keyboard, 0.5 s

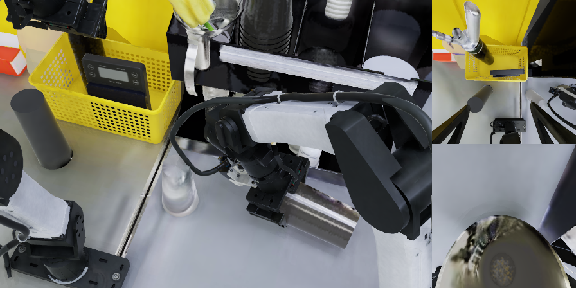R 134 728 400, 43 90 0, 46 -22 86, 79. L -222 463 562, 11 90 41, 97 0 -26, 92. Camera 770, 0 81 59, 100 0 0

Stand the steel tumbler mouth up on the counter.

R> a19 r35 s7 i7 e4 j12 x16 L> a2 f9 s4 k2 e1
